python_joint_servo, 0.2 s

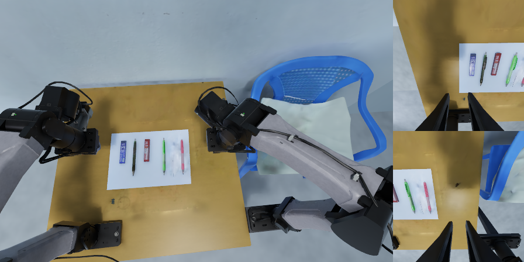R joints 41 90 76 -70 6 42, 233 -124 141, 13 -1 -99, -2 -100 1, 25. L joints -9 80 66 -68 1 -8, 257 272 137, 12 -1 -99, -2 -100 1, 34. Camera 59 -4 729, 36 -8 -93, -9 -99 5
right.servo_j([0.718, 1.577, 1.330, -1.218, 0.108, 0.734])
right.gripper.move(0.025)
left.servo_j([-0.162, 1.404, 1.160, -1.193, 0.011, -0.141])
left.gripper.move(0.034)

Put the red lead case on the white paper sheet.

left.servo_j([-0.166, 1.383, 1.155, -1.204, -0.004, -0.123])
left.gripper.move(0.035)
